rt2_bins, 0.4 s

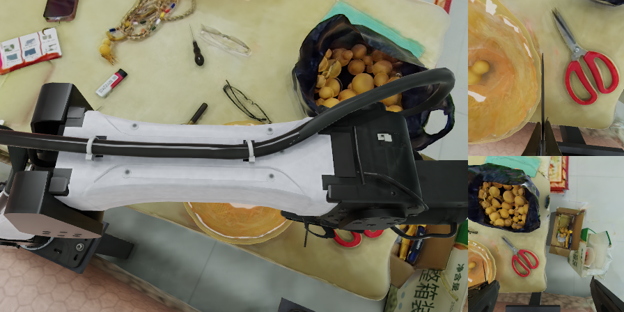R 279 -329 313, 48 0 -88, -1 -100 -1, 92. L 193 -147 121, 20 0 -98, 16 -99 3, 3. Camera 49 -79 576, 35 14 -93, 37 -93 0

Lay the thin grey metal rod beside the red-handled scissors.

0 128 128 128 128 128 128 0 122 115 102 132 129 131 255
